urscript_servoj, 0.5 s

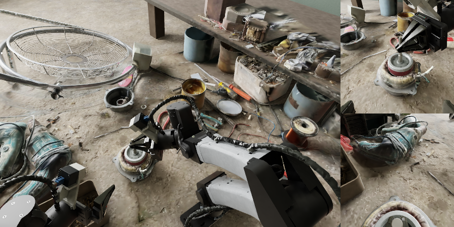R joints -3 55 15 7 -49 -26, 258 -118 139, 60 72 -36, 77 -64 0, 8. L joints -29 40 12 10 31 10, 193 22 171, 45 -85 -27, -88 -47 -1, 93. Camera -117 3 702, 55 -38 -74, -57 -82 0
servoj([-0.0603, 0.9620, 0.2703, 0.1230, -0.8556, -0.4460]) # right
rq_move(234) # right
servoj([-0.5074, 0.7059, 0.2104, 0.1754, 0.5491, 0.1825]) # left
rq_move(0) # left

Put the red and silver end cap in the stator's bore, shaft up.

servoj([-0.0667, 1.0523, 0.2037, 0.4357, -0.9096, -0.4649]) # right
rq_move(255) # right
